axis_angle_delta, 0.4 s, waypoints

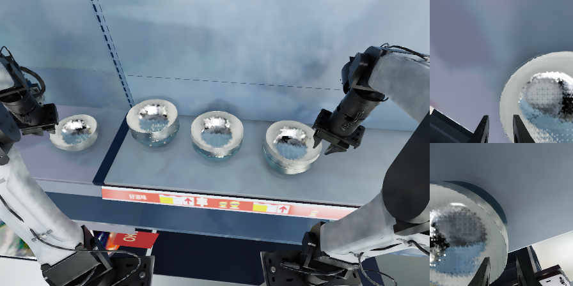R 254 -299 137, 7 3 -100, -58 -81 -7, 30. L 377 474 83, 24 23 -94, 37 -92 -13, 28. Camera -79 -1 575, 63 -4 -78, -4 -100 2

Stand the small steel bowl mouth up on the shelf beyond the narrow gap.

right position: 0.0 -0.1 7.8; rotation: -0.30 -0.95 0.03 1.8; gripper: 3.0
left position: -0.3 -0.3 7.4; rotation: 0.57 -0.82 -0.02 2.1; gripper: 2.8
